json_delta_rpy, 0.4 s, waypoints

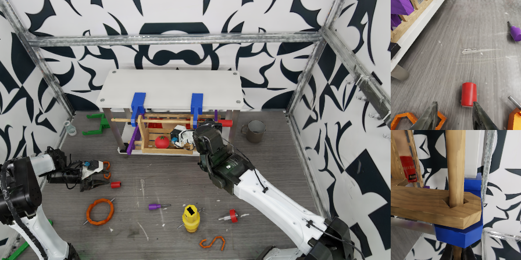R 375 -127 335, 97 -4 -25, 25 -2 97, 9. L 336 277 55, 25 -80 -54, -97 -22 -11, 43. Camera -110 -83 889, 63 0 -77, -1 -100 -1

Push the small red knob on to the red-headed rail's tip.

{"right": {"position": {"x": -0.1, "y": -0.2, "z": -0.1}, "grip": 0.00}, "left": {"position": {"x": -15.5, "y": -13.1, "z": -9.6}, "rotation": {"roll": -3.8, "pitch": 4.8, "yaw": 0.0}}}
